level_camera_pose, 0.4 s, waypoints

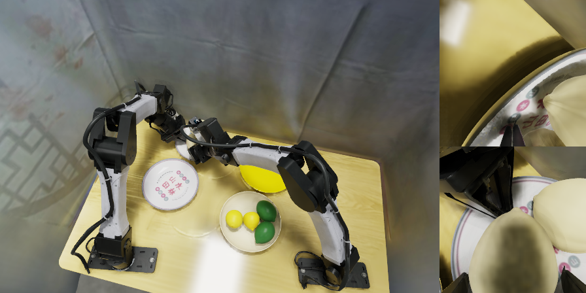R -63 810 523, -44 72 53, 76 -1 65, 79. L -119 836 571, 53 85 -1, 81 -51 28, 0. Camera 855, 1 84 54, 100 -1 0
R484702381456572553576499565079 L470709393553585499581449528000

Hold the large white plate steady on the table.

R489686373454570555577499564080
